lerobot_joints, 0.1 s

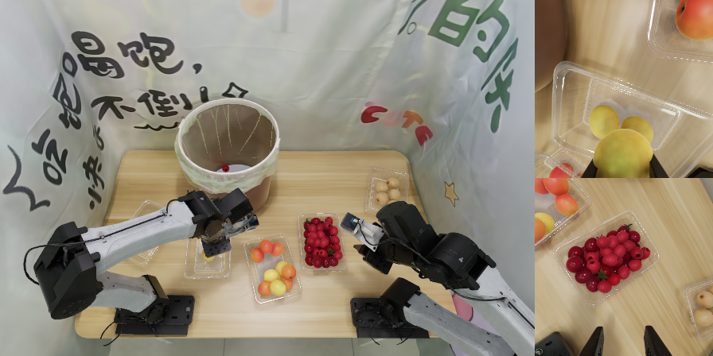R joints 42 36 49 -70 4 -22, 129 -209 191, 45 31 -84, 82 -51 25, 34. L joints -51 76 52 -61 -11 18, 164 156 95, 19 6 -98, -92 -34 -20, 34. Camera -152 21 898, 54 0 -84, 1 -100 1
{"right_j1.pos": 41.6, "right_j2.pos": 35.5, "right_j3.pos": 48.6, "right_j4.pos": -70.1, "right_j5.pos": 3.7, "right_j6.pos": -21.9, "right_grip.pos": 35, "left_j1.pos": -51.3, "left_j2.pos": 76.3, "left_j3.pos": 51.5, "left_j4.pos": -61.3, "left_j5.pos": -11.0, "left_j6.pos": 18.3, "left_grip.pos": 36}

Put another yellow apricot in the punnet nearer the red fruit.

{"right_j1.pos": 36.7, "right_j2.pos": 37.0, "right_j3.pos": 51.1, "right_j4.pos": -71.2, "right_j5.pos": 0.9, "right_j6.pos": -24.3, "right_grip.pos": 36, "left_j1.pos": -49.4, "left_j2.pos": 73.8, "left_j3.pos": 51.4, "left_j4.pos": -59.8, "left_j5.pos": -10.6, "left_j6.pos": 22.3, "left_grip.pos": 31}
